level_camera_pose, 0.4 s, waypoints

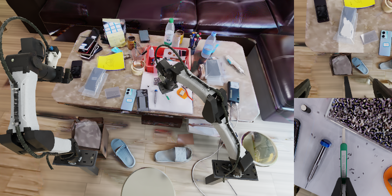R 115 872 596, -10 98 19, 92 2 40, 8. L -379 626 499, 5 88 48, 100 -1 -8, 93. Camera 944, 1 85 53, 100 -1 0
R529718399490598519592502540008 L405657375505588548600499492093

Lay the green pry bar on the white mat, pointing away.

R529721395500598521600502493000
